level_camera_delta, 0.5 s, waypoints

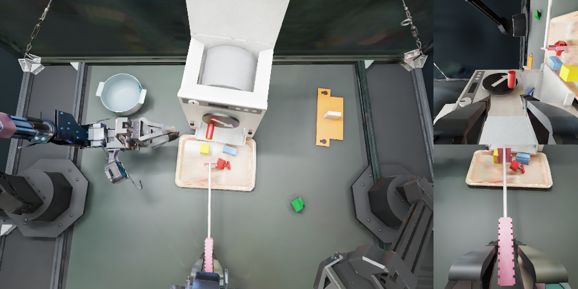R -29 634 -130, 2 68 73, 100 -1 -2, 18. L -113 562 155, 100 0 2, 0 100 1, 39. Camera 703, -1 98 22, 100 1 0

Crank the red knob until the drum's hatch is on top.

R497491581500516501482 L499500499500500500501
